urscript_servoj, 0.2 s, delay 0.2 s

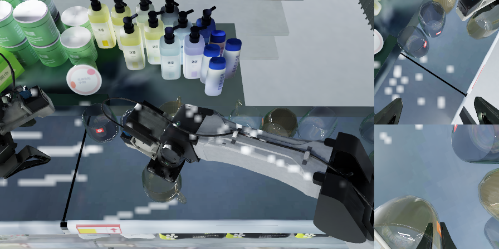R joints 61 132 114 -58 4 -4, 251 36 63, 17 17 -97, 90 -43 8, 11. L joints -13 71 67 -65 21 43, 245 282 201, 25 -43 -87, -87 -50 0, 92. Camera -6 -1 709, 49 -2 -87, -1 -100 2
servoj([1.0688, 2.3026, 1.9819, -1.0176, 0.0674, -0.0741]) # right
rq_move(225) # right
servoj([-0.2210, 1.2307, 1.1683, -1.1309, 0.3736, 0.7522]) # left
rq_move(0) # left

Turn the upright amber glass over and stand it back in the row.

servoj([1.0642, 2.2914, 1.9476, -0.9851, 0.0577, -0.0815]) # right
rq_move(255) # right
servoj([-0.2234, 1.2367, 1.1518, -1.1313, 0.3740, 0.7515]) # left
